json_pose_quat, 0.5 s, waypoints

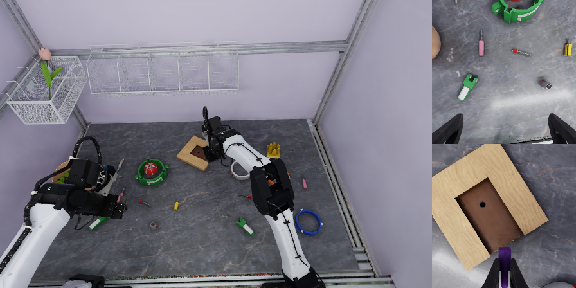R 508 -56 55, 40 20 -89, 44 -90 -1, 13. L 236 269 161, 33 -6 -94, -17 -99 0, 93. Camera -106 -60 888, 63 -1 -78, -2 -100 -1
{"right": {"position": [0.508, -0.056, 0.055], "rotation": [0.056, -0.948, -0.220, -0.223], "gripper": 0.013}, "left": {"position": [0.236, 0.269, 0.161], "rotation": [0.016, 0.982, -0.083, 0.169], "gripper": 0.093}}

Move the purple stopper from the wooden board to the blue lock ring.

{"right": {"position": [0.418, -0.250, 0.164], "rotation": [0.009, -0.970, -0.028, -0.242], "gripper": 0.000}}
